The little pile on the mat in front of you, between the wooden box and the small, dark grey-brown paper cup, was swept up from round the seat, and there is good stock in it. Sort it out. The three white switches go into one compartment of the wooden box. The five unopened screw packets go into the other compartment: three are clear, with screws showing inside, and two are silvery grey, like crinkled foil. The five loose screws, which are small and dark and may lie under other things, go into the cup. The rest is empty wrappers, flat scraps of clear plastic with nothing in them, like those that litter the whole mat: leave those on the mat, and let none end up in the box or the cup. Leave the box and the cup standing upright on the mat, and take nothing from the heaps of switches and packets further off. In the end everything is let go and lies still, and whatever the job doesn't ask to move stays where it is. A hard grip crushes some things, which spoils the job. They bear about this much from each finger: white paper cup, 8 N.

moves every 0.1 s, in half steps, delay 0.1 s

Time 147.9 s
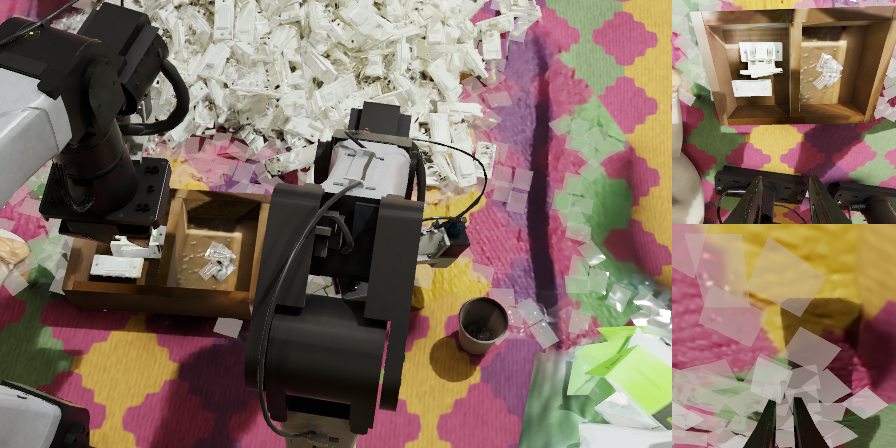C563 R508715341497600495523496403014 L451678340502600496599498489034

R516500504500500494500
R516500504500502494500
R516500504500502494500
R516500504500502494500
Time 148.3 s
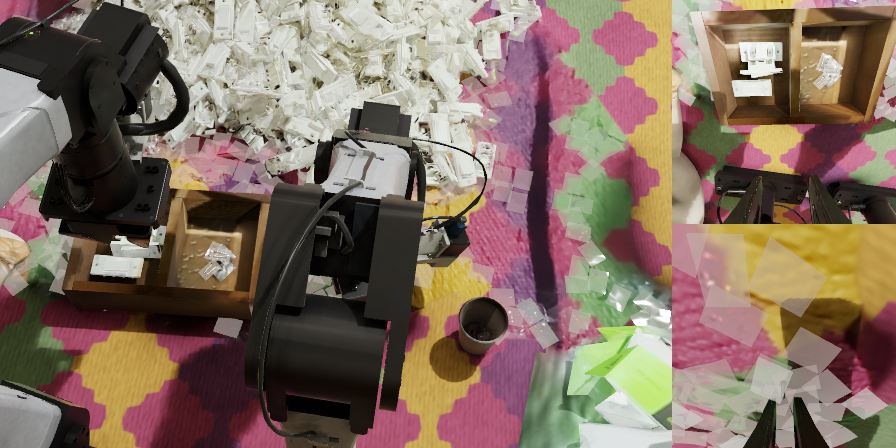C563 R508715341497600495524496403014 L451678340502600496599498489034

R516500504500502494500
R511500503
R507500502
R504500501
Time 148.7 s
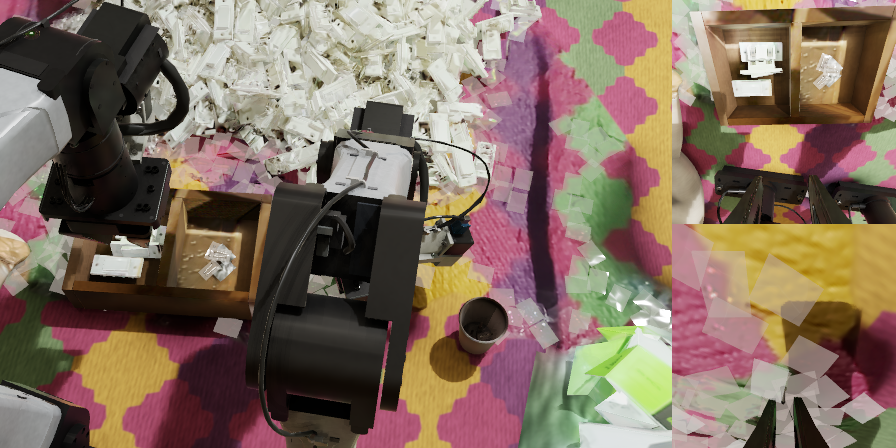C563 R510715342499600495523496403014 L451678340502600496599498489034

hold
hold
hold
R500500500500500500486
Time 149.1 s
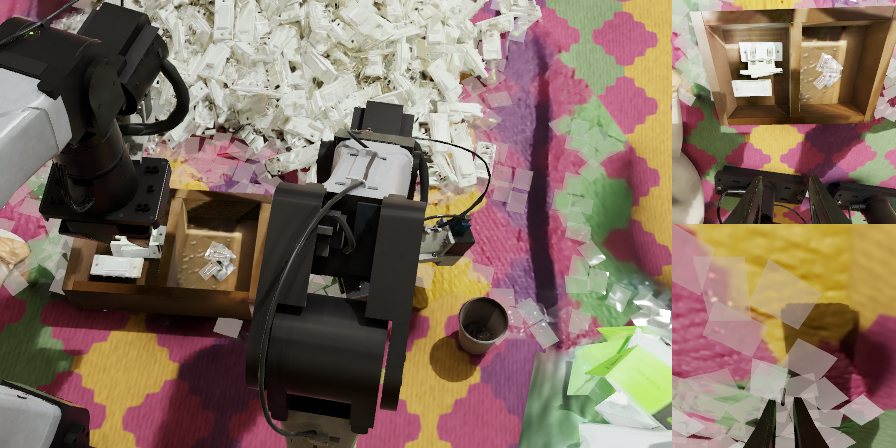C563 R510715342500600495523496403014 L451678340502600496599498489034

R500500500500500500486
hold
R496500499
R496500499
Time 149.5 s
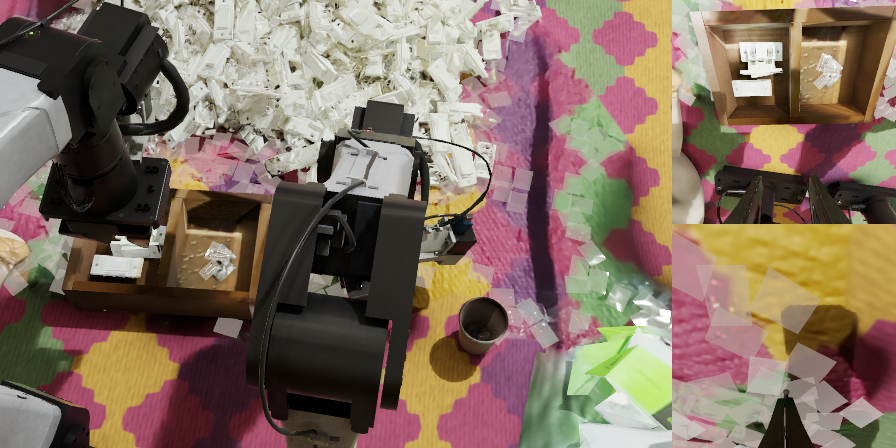C563 R511715342501600495523495403003 L451678340502600496599498489034

R496500499
R496500499
R496500499
R496500499
R496500501
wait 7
R497488505507500502498
R499476511511500501498
R500462515516500499498
R502448520522500497498
R509412522524498495498
R517386520521496493498
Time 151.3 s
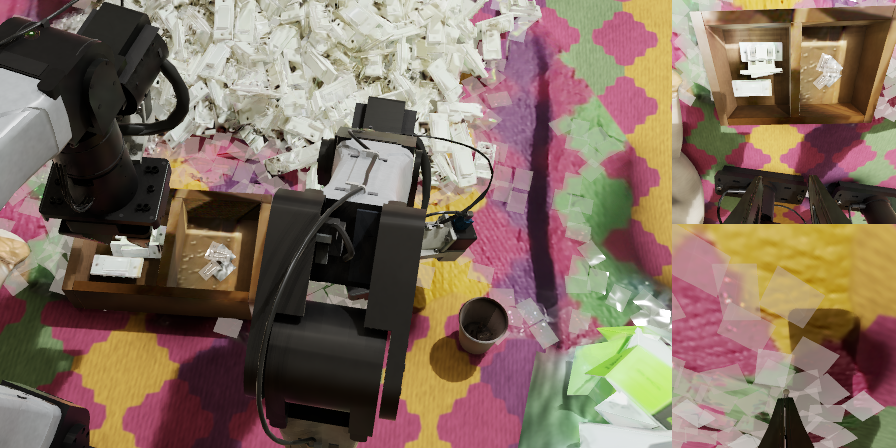C563 R510712343500600500522500403003 L451678340502600496599498489034

R537378512519492492498
R556380504520488490498
R576418476514484490498
R590450460509480489498
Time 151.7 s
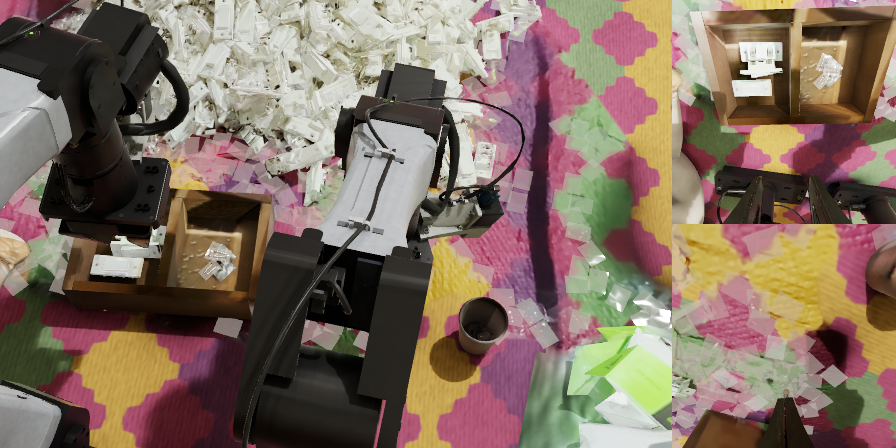C563 R516698342501600503523503403003 L451678340502600496599498489034

R602470450507476487498
R605480447506472486498
R587498450503472489498
R568518456500472492498
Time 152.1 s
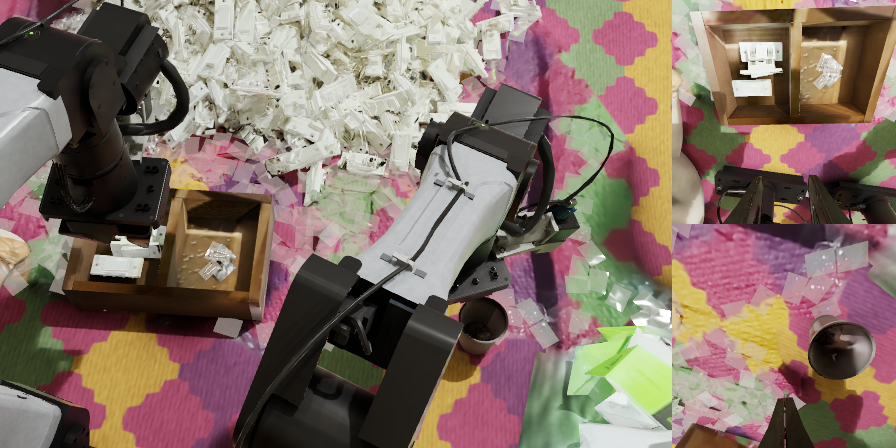C563 R536696333504600505529503404003 L451678340502600496599498489034

R544520472500476492498
R525518480498480494498
R509512487499486496498
R504504492501492497498
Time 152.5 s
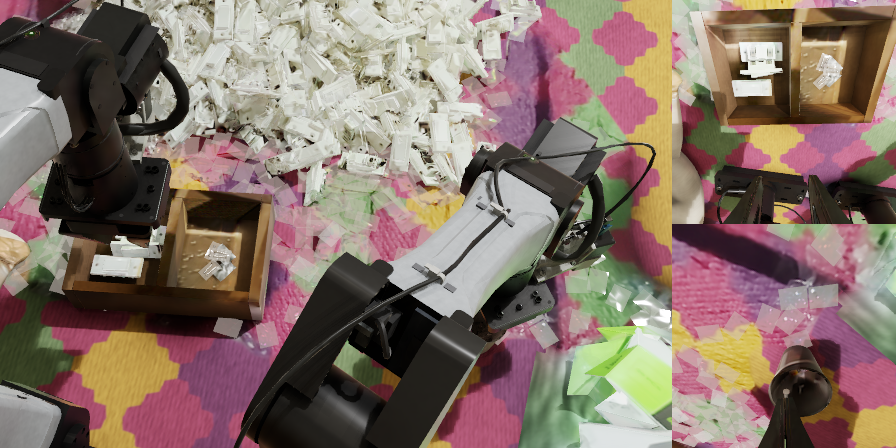C563 R541698330505600505536503407003 L451678340502600496599498489034

R500500494
R501500496
hold
hold
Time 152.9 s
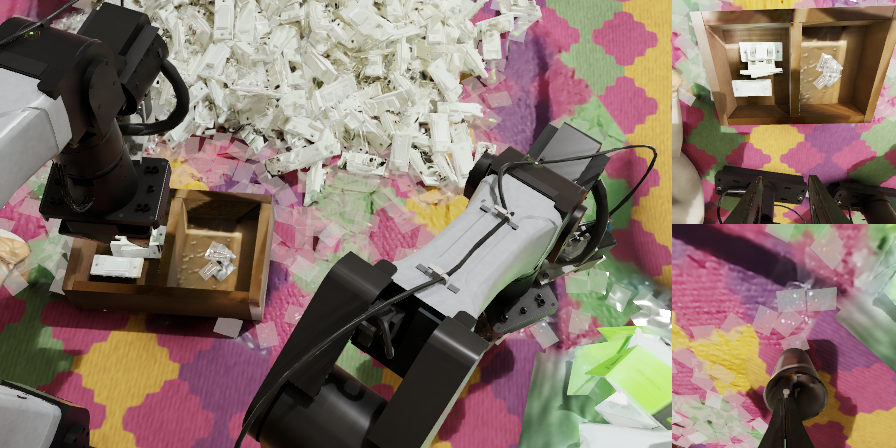C563 R542699330505600505538503408003 L451678340502600496599498489034

R499496496
R499494498
R500492500
R501492502
